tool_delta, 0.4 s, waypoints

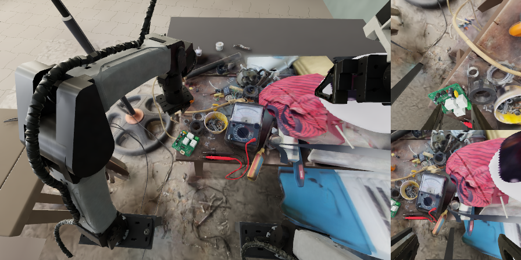R 282 241 202, 3 87 49, 100 -1 -5, 93. L -73 472 309, -2 100 -1, 87 2 50, 35. Camera 564, -2 89 46, 100 2 0

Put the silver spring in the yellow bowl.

L510527530498500495499
